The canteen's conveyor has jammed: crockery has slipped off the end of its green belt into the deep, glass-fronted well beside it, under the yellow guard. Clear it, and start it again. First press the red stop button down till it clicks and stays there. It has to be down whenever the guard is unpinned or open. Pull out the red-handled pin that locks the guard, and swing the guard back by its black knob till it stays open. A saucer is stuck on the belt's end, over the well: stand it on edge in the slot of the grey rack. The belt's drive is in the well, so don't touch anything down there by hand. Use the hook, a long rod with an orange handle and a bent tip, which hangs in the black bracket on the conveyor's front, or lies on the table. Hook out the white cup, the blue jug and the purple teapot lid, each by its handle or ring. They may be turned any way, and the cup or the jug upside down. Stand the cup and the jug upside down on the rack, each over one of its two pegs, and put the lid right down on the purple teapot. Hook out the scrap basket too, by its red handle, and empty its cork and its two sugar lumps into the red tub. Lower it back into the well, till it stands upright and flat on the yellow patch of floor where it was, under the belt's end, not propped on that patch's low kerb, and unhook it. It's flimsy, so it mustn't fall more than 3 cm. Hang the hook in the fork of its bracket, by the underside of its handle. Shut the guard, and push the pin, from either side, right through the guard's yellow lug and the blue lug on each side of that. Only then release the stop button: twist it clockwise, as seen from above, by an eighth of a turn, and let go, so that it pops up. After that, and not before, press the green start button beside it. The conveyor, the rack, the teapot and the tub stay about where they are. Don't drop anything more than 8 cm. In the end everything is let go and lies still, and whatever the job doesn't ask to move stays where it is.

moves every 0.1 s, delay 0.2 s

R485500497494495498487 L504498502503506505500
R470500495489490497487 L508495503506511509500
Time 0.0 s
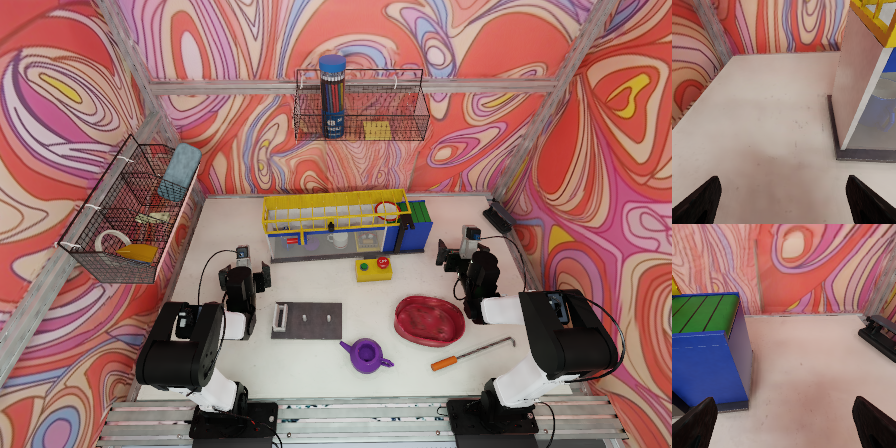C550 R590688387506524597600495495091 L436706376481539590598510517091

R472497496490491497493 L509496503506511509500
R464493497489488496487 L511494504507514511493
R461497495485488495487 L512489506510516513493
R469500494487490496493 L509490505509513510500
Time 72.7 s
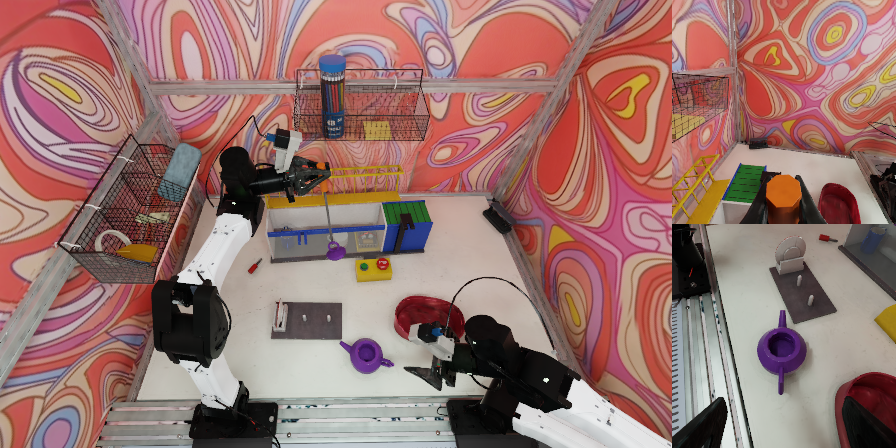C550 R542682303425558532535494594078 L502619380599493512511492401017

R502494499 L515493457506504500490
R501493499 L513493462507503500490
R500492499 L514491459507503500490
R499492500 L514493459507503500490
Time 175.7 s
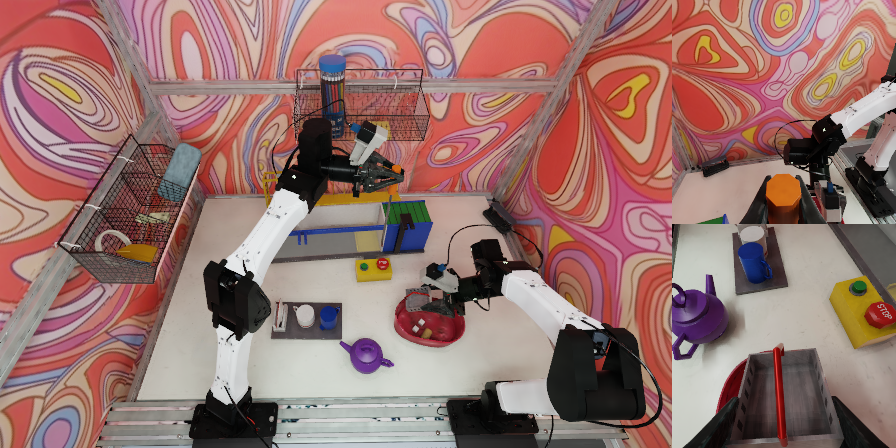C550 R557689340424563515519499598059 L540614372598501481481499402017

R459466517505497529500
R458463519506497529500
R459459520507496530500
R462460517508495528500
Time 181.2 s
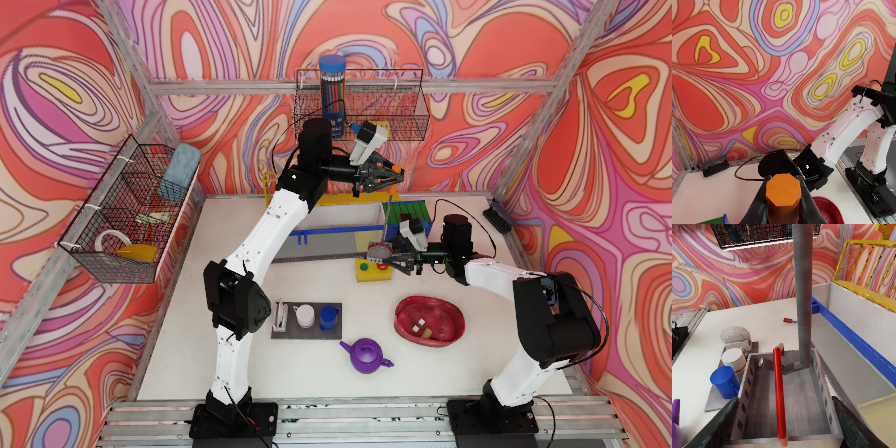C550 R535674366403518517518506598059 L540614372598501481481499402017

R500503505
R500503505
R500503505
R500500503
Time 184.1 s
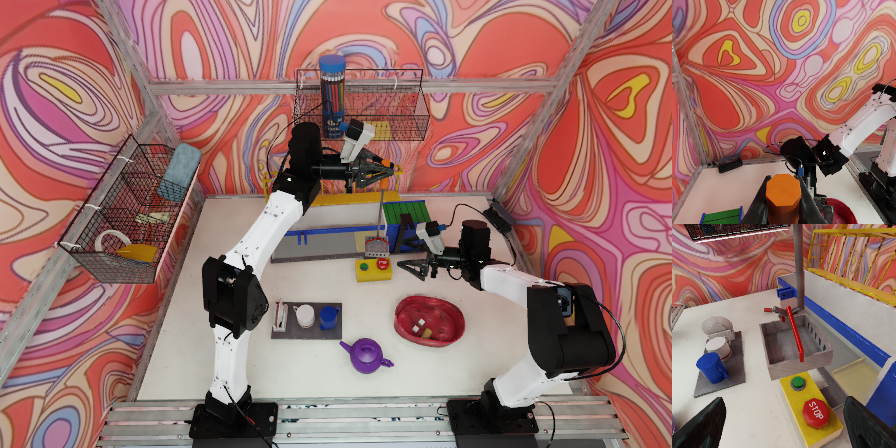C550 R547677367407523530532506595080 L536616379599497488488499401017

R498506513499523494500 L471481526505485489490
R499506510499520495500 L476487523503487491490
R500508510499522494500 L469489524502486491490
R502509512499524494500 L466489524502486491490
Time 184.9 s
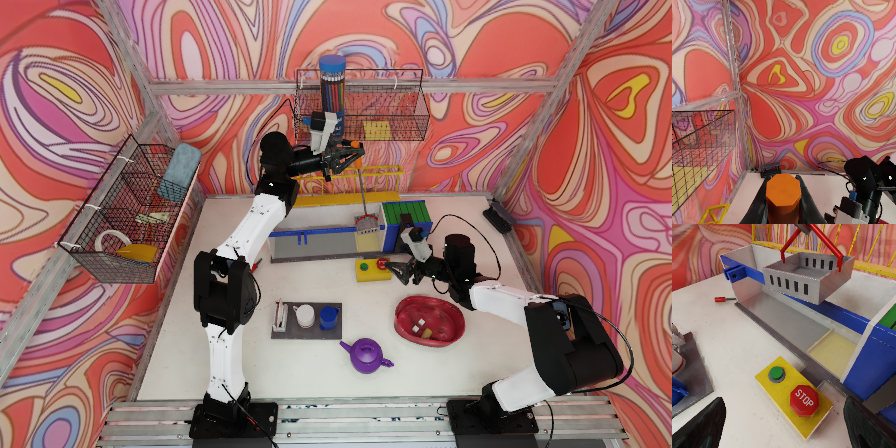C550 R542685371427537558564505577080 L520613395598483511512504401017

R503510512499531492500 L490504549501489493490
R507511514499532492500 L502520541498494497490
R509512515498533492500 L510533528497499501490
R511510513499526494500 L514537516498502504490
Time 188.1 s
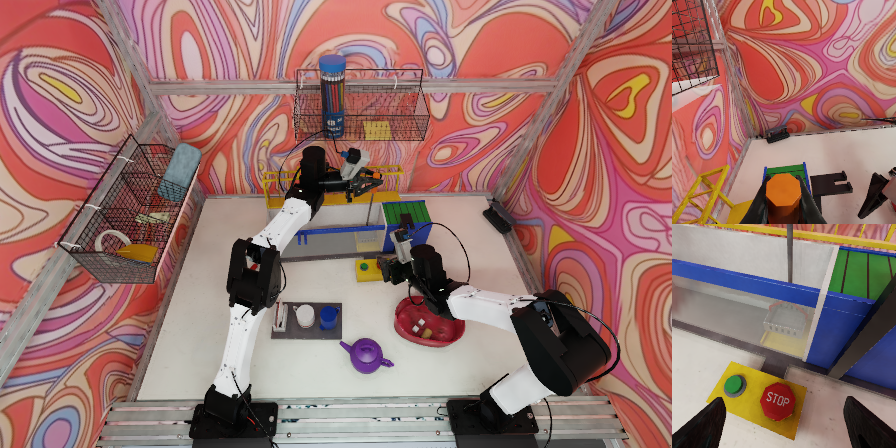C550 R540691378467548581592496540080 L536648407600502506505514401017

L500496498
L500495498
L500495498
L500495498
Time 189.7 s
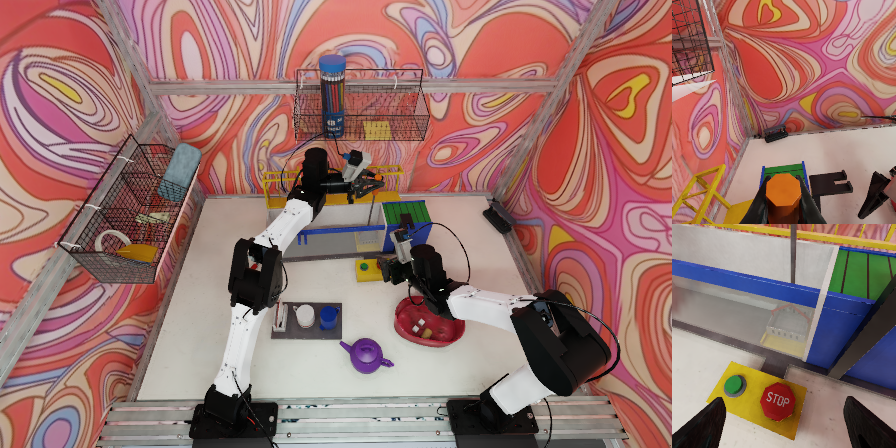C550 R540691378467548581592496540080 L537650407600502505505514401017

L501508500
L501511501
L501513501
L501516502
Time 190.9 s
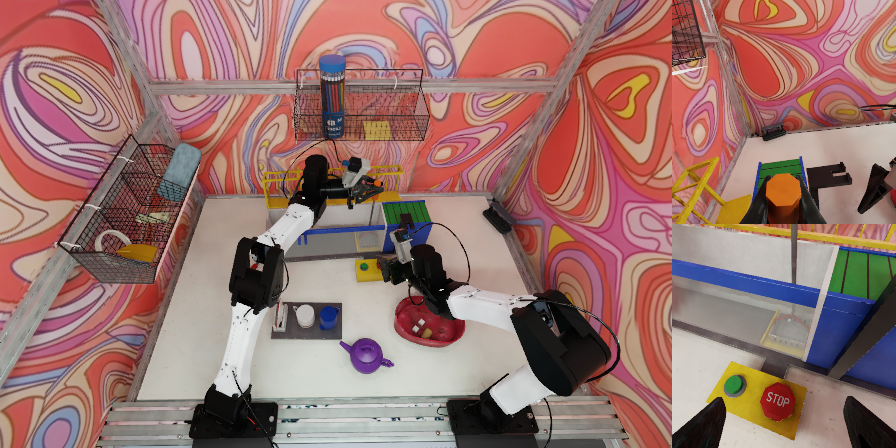C550 R540691378467548581592496540080 L537655406600501504503514401017

L500508502
L500508502
L500508502
L501508502
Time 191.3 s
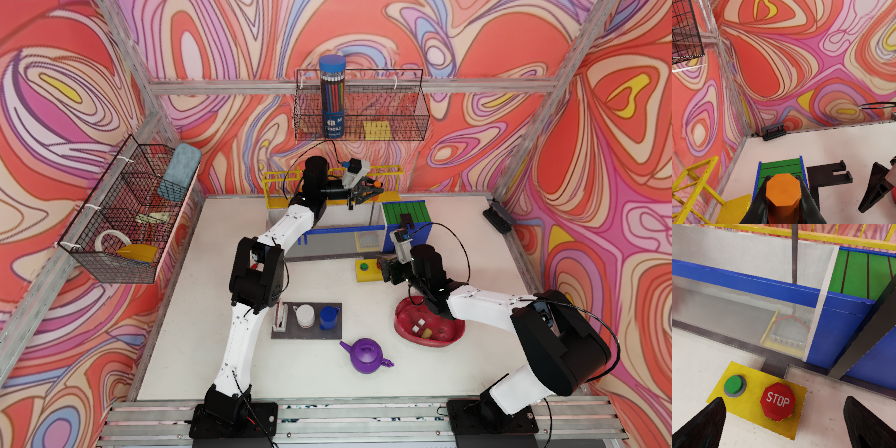C550 R540691378467548581592496540080 L537655406600500503503515401017

L501508502
L500507502
L500505501
L500502500
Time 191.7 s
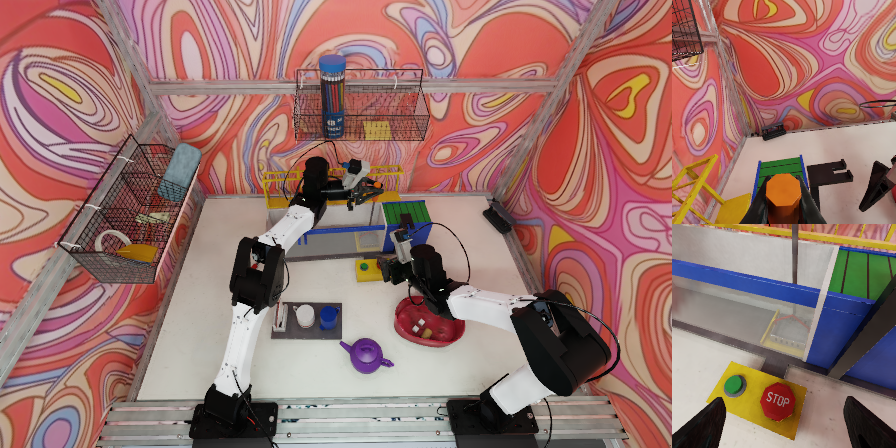C550 R540691378467548581592496540080 L537656406600500503503515401017

hold
hold
hold
L500503500
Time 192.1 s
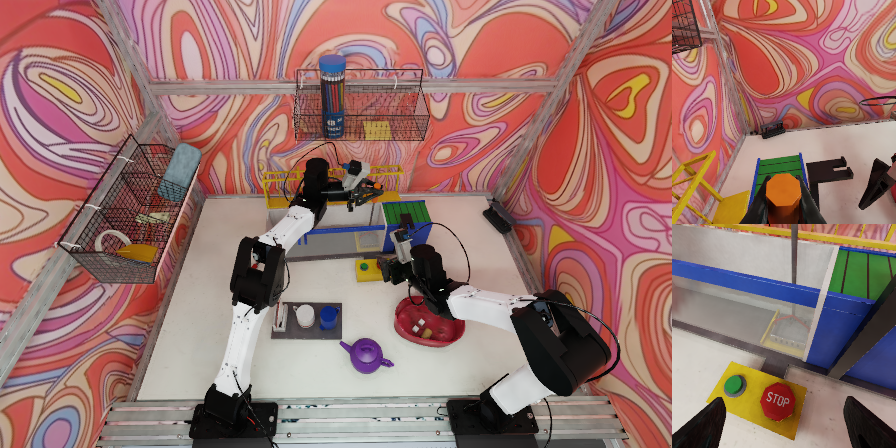C550 R540691378467548581592496540080 L538657406600501503503514401017

L500505500
L500505500
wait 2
L500499501504500500490
L500499501506500500490
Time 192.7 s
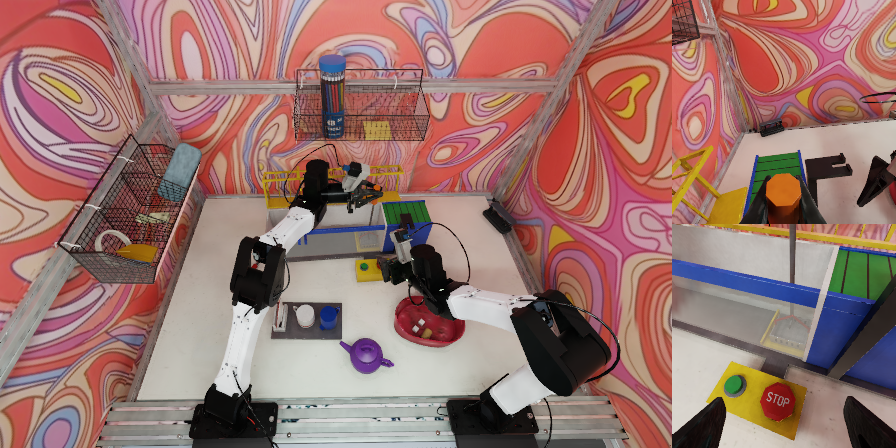C550 R540691378467548581592496540080 L537659406600502503503512401017

L500500501508500500490
L500499501509500500490
L500499501510500500490
L500499501510500500490
L500499500508500500490
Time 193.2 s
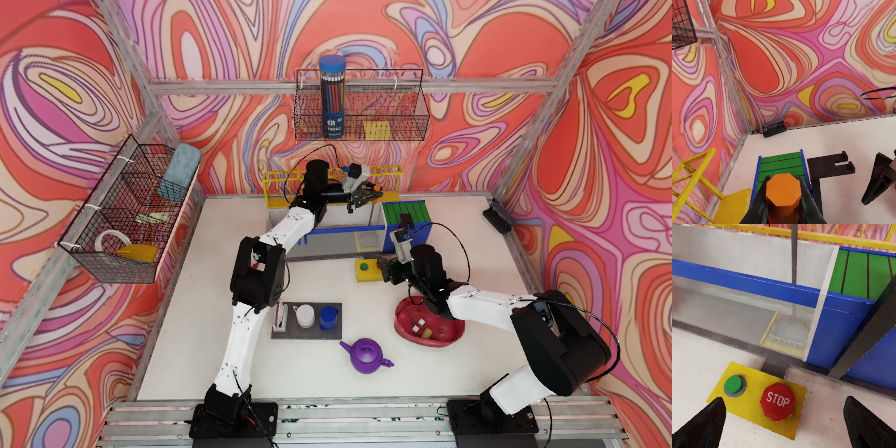C550 R540691378467548581592496540080 L538659406600502503503517402017

L500499500506500500490
L500499500504500500490
hold
hold
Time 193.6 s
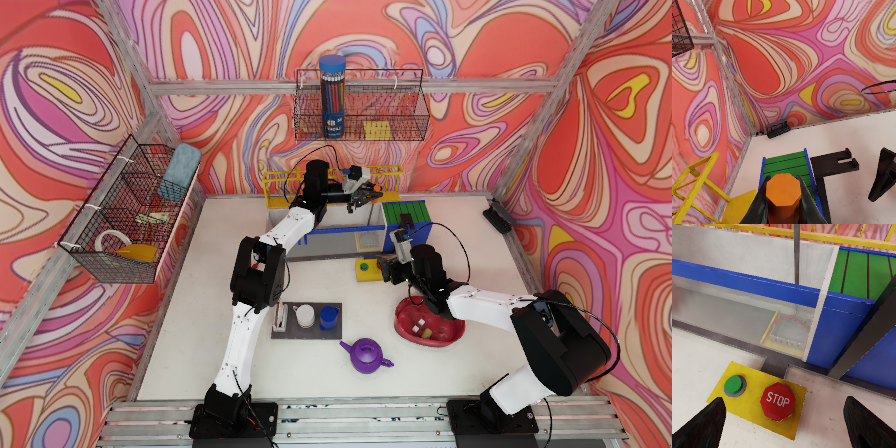C550 R540691378467548581592496540080 L538659407600501503503523403017

hold
hold
hold
hold
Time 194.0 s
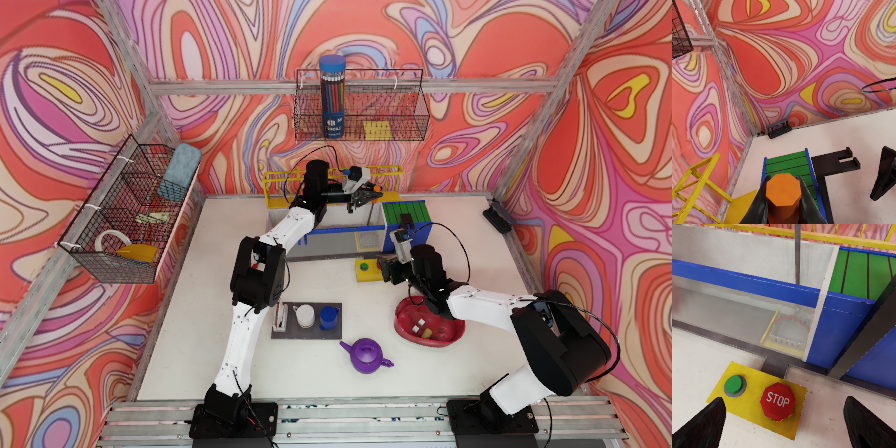C550 R540691378467548581592496540080 L538659407600501503503525403017

hold
R510486488502504501500 L500488500
R519473477504508502500 L500476500
R527461467505511502500 L500465498
R533457463505514502500 L500456496
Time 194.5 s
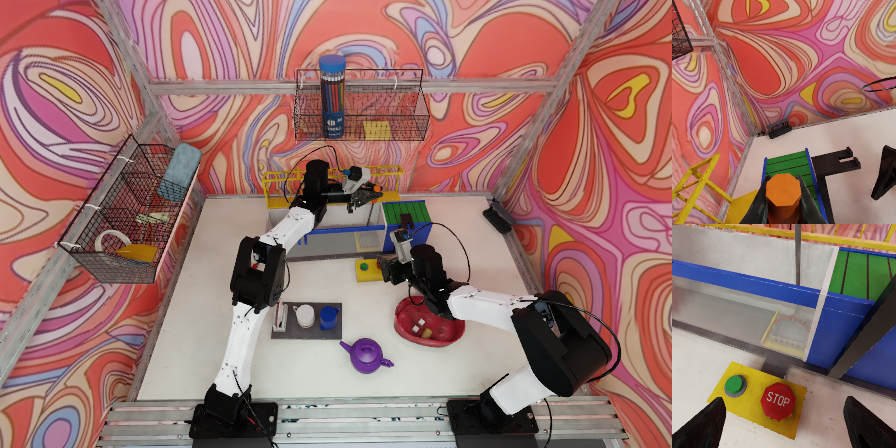C550 R541690376467547582592495540080 L538659407600502503503525403017

R537464463503515501500 L499454493
R539475462501516499500 L498450491498499500490
R536488467498515498500 L492444493496496496490
R531496473497513497500 L486438495494493493490
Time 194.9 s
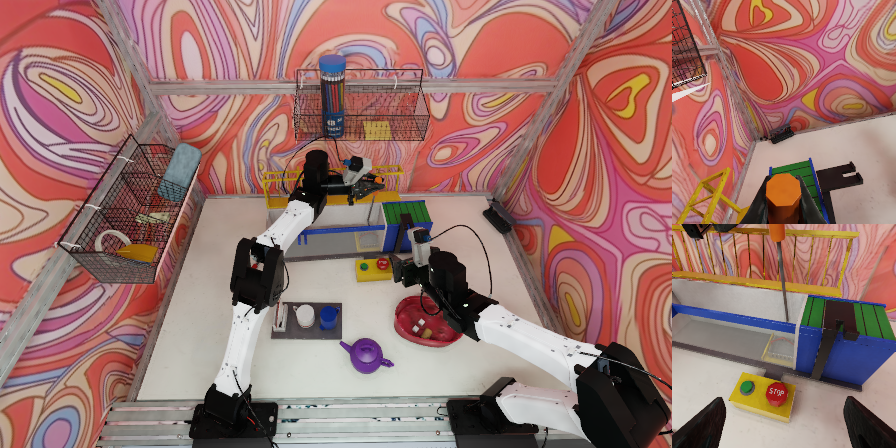C550 R546672367471535589595497532080 L538652407600501503503525403017

R528502478496512497500 L481431498493491490490
R522507485495510497500 L484437496496492491490
R519507488496508497500 L482435496496491490490
R516506491497507498500 L480434497494490489490
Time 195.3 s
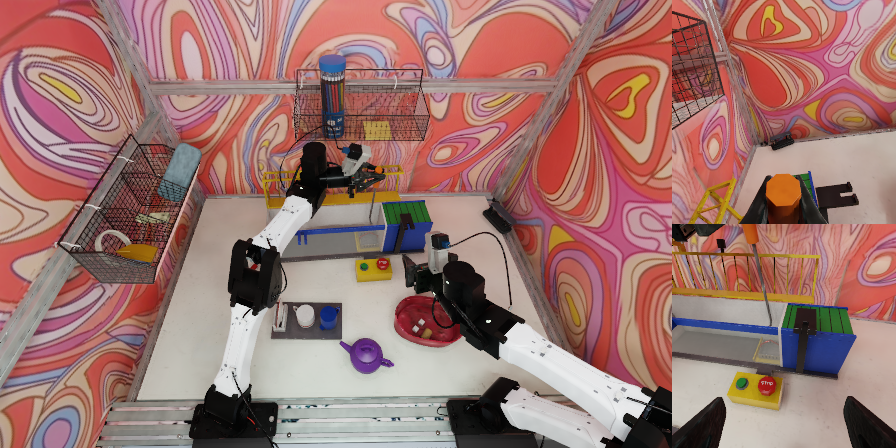C550 R553663359479532593597497523080 L537643407600499506506519402017

R514502491498506499500 L479432497492489489490
R511501493499505499500 L491442484494494492490
R509502495499504499500 L504453471496498495490
R507503497499503499500 L515464460497503498490
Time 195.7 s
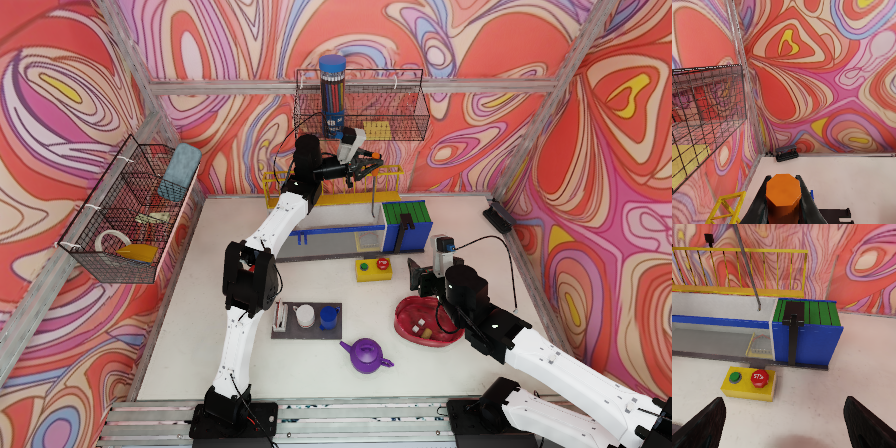C550 R556663356485534593598496518080 L534630407599492515515510402017

R506503497 L516472464498503499490
R506502498 L520477462498505501490
R506502498 L518481463497504502490
R505502498 L520482459497505503490
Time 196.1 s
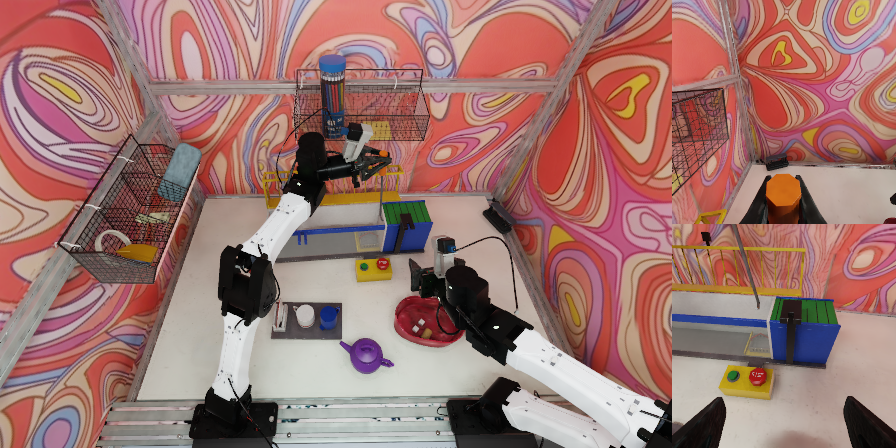C550 R556663356486534593598496517080 L539624399599491512512507401017

R504502498 L511481468499503502490
R503503499 L514482467500503501490
R501504499 L517486466500504502490
R500504500 L522490462499505503490
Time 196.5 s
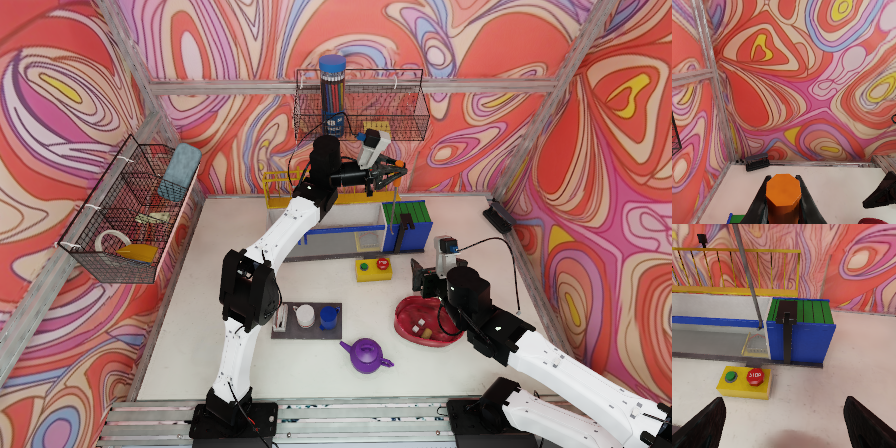C550 R558663356487534593599496515080 L547624389600495505505503400017

R500504500 L514488470500504502490
R500503500 L512497480500504501490
L510506491501503501490
L511517497500504502490
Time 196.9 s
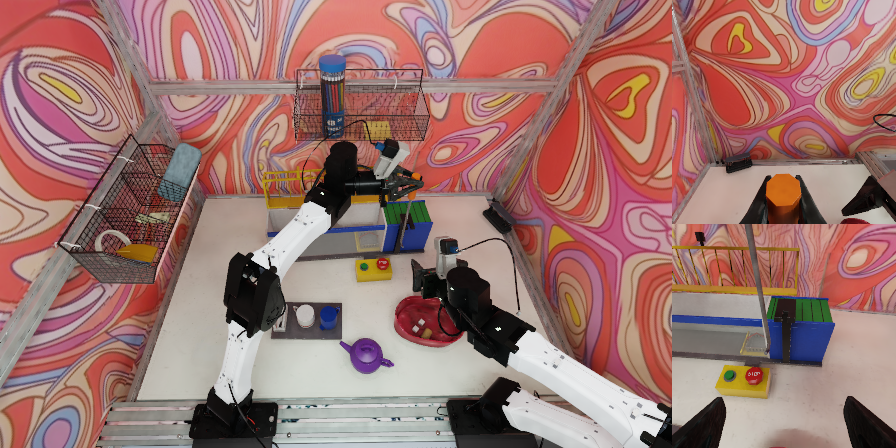C550 R558664355488535593599496515080 L555627381600498498498500400017

L510516499500504502490
L511528505499503502490
L512531506500503501490
L512531506501504500490
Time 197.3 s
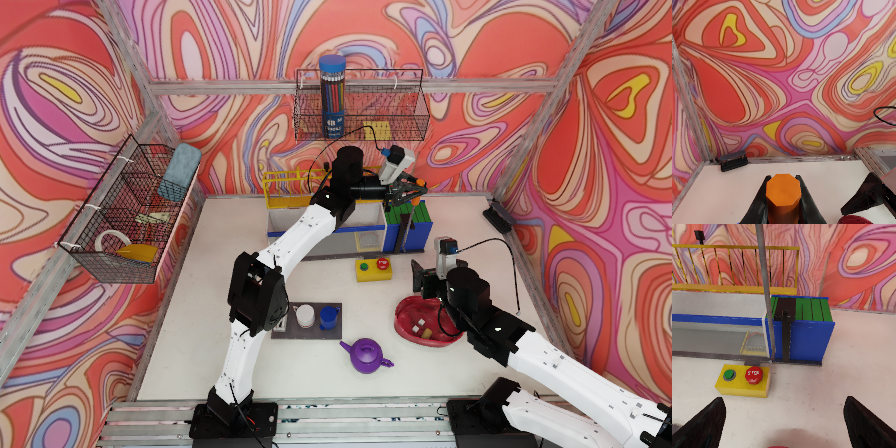C550 R558664355488535593599496515080 L557631380600500496496500400017

L509536505501502500490
L505539503
L502535502501499499490
L501519501503499498490
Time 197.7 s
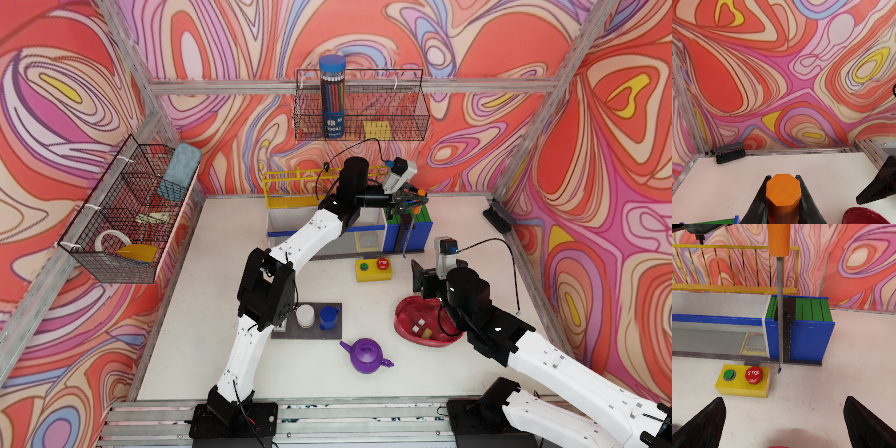C550 R558664355488535593599496515080 L561644383600502494495498400017

L501512501504499498490
L501508501504499498490
L501511501503499498490
L501513502
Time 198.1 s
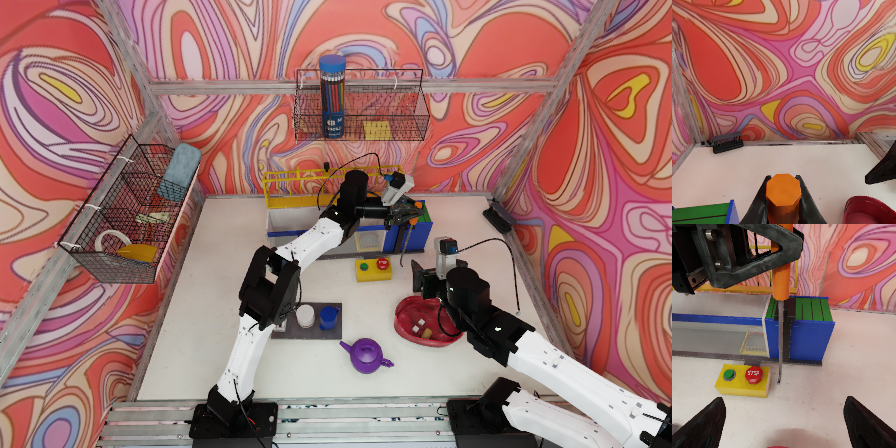C550 R558664355488535593599495515080 L561654383600503494494498400017

L501513503
L501511503500498499490
L501509502
L500509502
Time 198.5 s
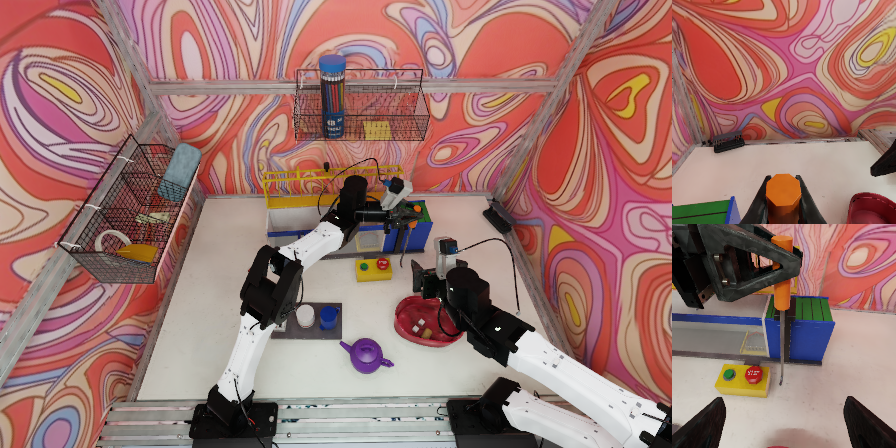C550 R558664355488535593599495515080 L561657384600502495495499400017

L501508502
L501507502
L501505502
L501503502
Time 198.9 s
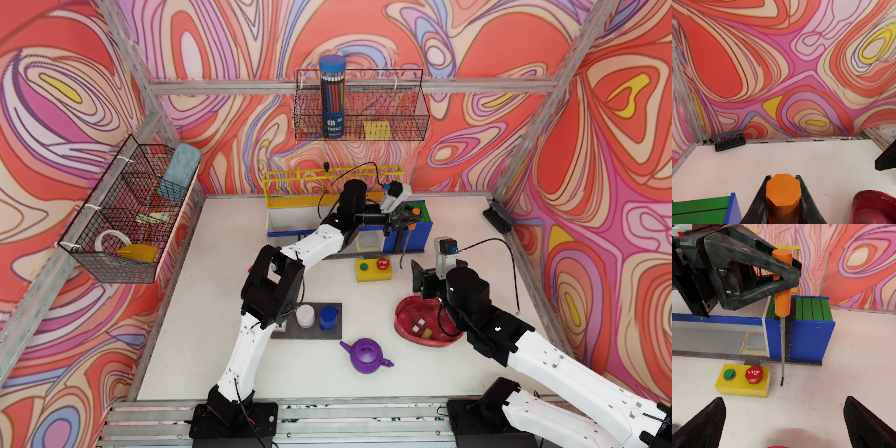C550 R558664355488535593599495515080 L561660384600501495495500400017

L500502501
L500502501
L500502501
hold
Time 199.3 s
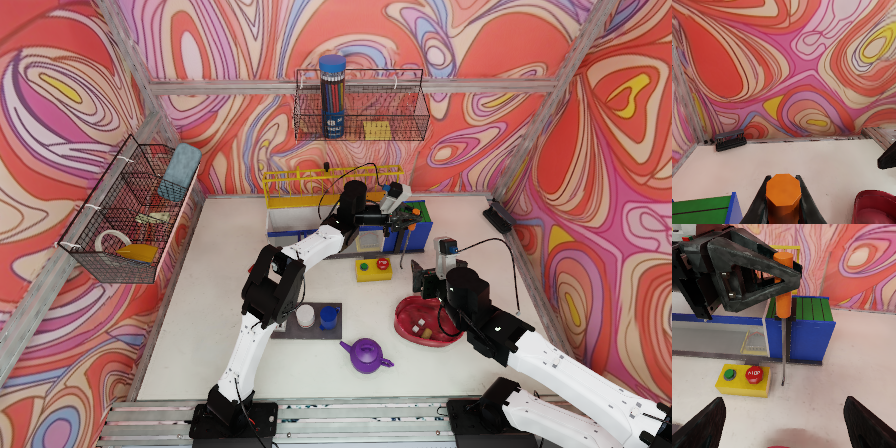C550 R558664355488535593599496515080 L561661384600501496496500400017

hold
hold
hold
hold
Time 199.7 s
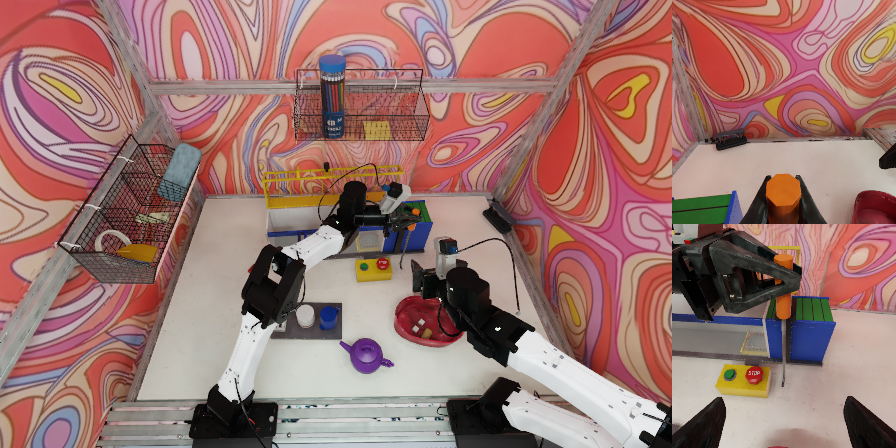C550 R558664355488535593599496515080 L561661384600501496496500400017

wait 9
L500500504500497500490
L500500507500495500490
L500500510500493500490
L500499512501492500490
L499498512501492500490
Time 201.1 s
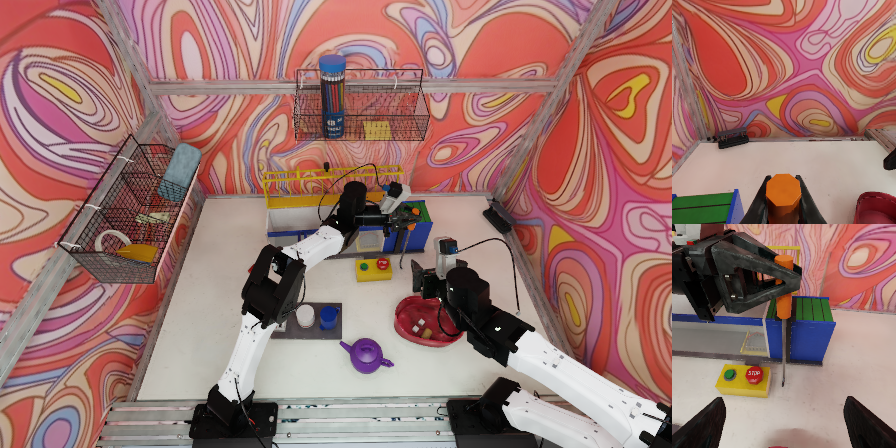C550 R558664355488535593599496515080 L561661385600501498498499400017

L499498512501492500490
L499498510501494500490
L499498510501494500490
L499498510501493500490
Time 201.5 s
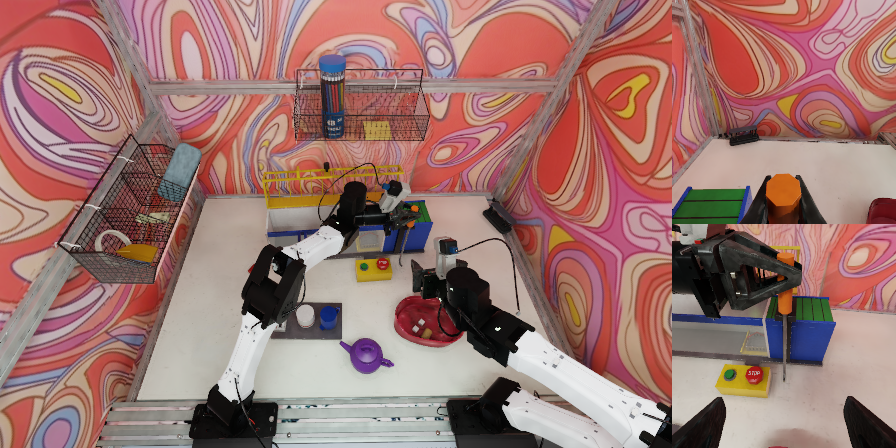C550 R558664355488535593599496515080 L561661388600501505505499400017

L499498509501494500490
L500498506501496500490
L500498503
L500498502
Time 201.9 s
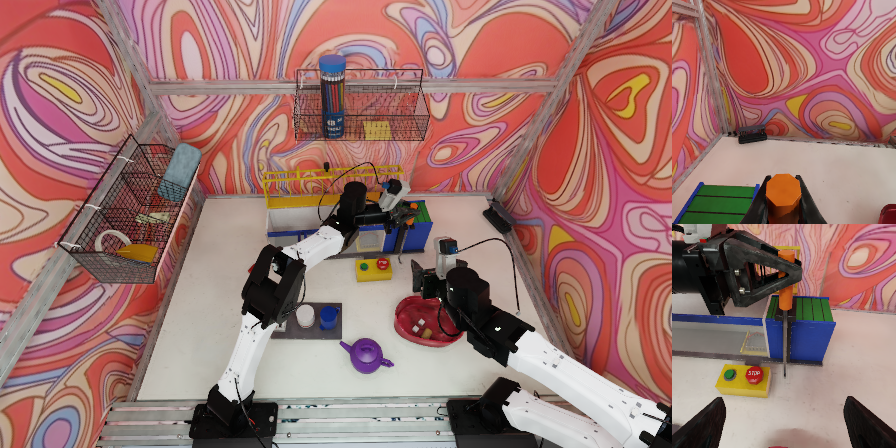C550 R558664355488535593599496515080 L561661391599501511511499401017

L500498501
hold
hold
hold
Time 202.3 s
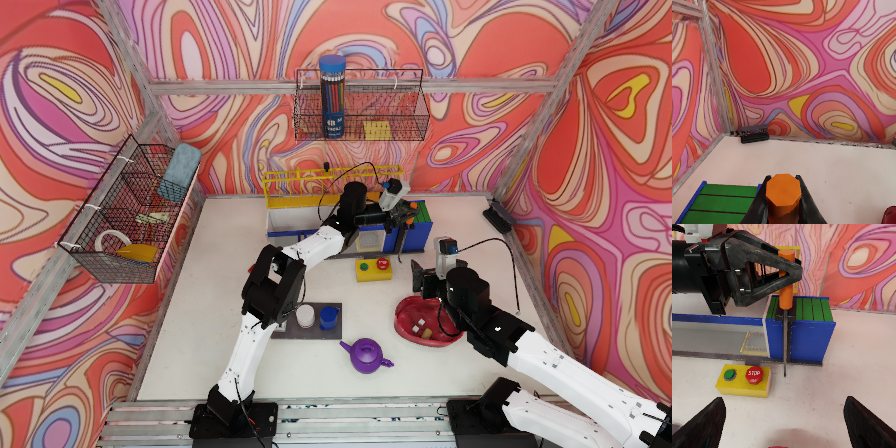C550 R558664355488535593599496515080 L561661391599502512512499401017

hold
hold
L500501500
L500503500
L500505500
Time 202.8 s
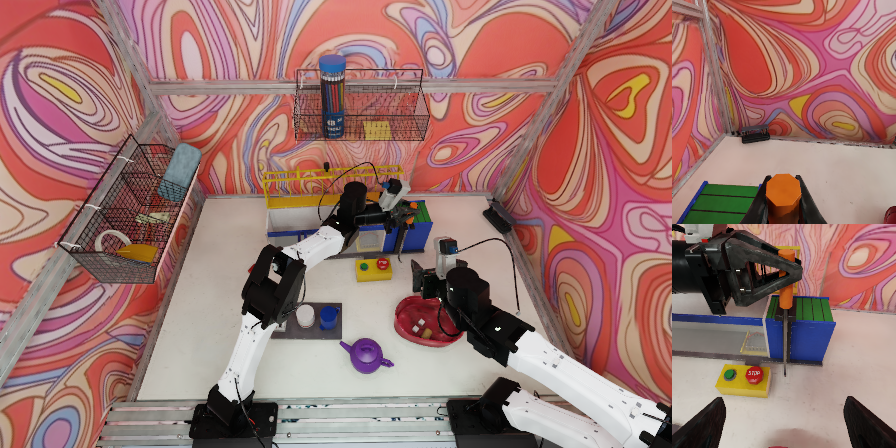C550 R558664355488535593599496515080 L561661392599502513513500401017

L500507500
L500508500
L500510500
L500508500
L500506500
L500503500
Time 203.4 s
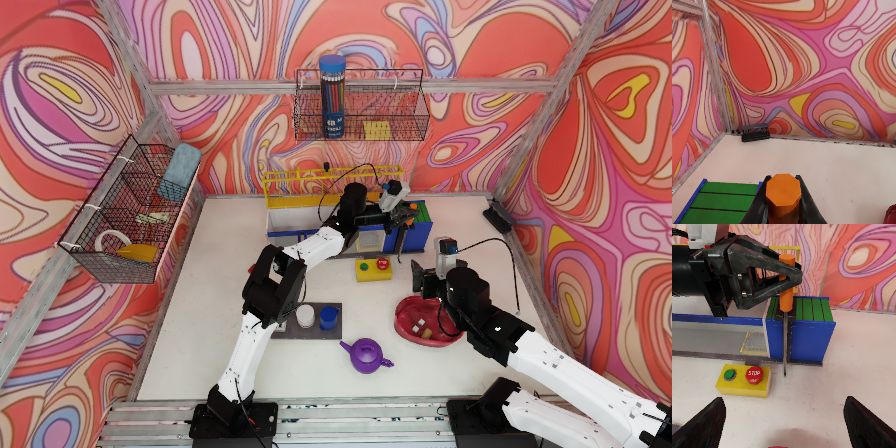C550 R558664355488535593599496515080 L561663392599502513513499401017

L500502499
L499502499
L499502500
L500501500500500500529
